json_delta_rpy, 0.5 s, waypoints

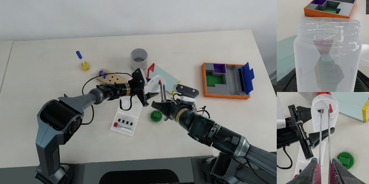R 228 -114 216, 59 26 -77, -16 -89 -42, 20. L 349 -83 100, 24 -86 -46, -97 -25 -3, 63. Camera 10 -5 860, 39 -1 -92, -5 -100 -1

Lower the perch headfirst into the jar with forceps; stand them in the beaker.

{"right": {"position": {"x": 26.7, "y": 7.0, "z": 42.4}, "rotation": {"roll": 3.0, "pitch": 6.3, "yaw": -9.4}, "grip": 0.12}, "left": {"rotation": {"roll": -0.1, "pitch": -0.1, "yaw": 0.0}, "grip": 0.23}}
